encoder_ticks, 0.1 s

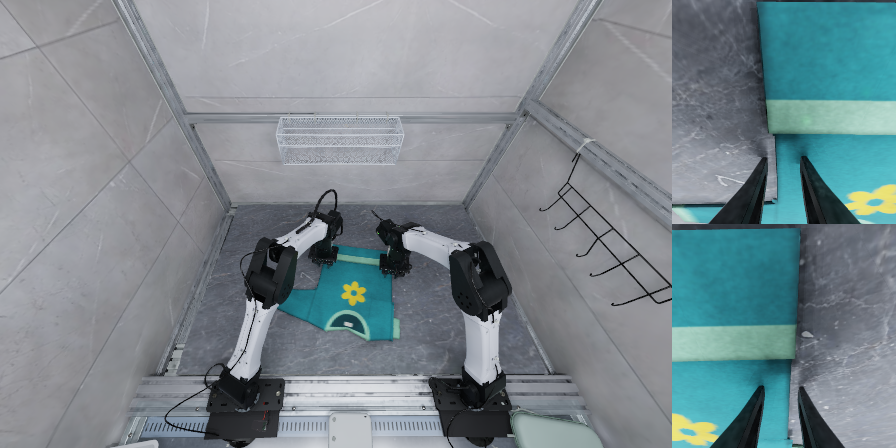R joints 25 123 89 -58 0 33, 358 -142 17, -3 -1 -100, -17 -99 2, 33. L joints -28 136 110 -67 0 -17, 401 106 17, -3 1 -100, -16 -99 -1, 33. Camera -47 64 799, 64 0 -77, 0 -100 0
2331,3446,3064,1389,2047,2429,33,1732,3590,3303,1288,2044,1854,33

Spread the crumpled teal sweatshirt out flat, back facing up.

2332,3448,3063,1395,2049,2430,0,1732,3589,3300,1291,2043,1854,0
